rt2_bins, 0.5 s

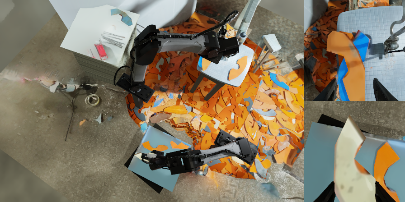R -277 34 134, -16 51 -85, 95 31 0, 60. L 300 44 594, 54 2 -84, 4 -100 0, 58. Camera -266 35 1420, 24 15 -96, 53 -85 0

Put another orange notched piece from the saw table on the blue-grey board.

0 128 128 120 128 128 128 202 128 128 128 128 128 128 95
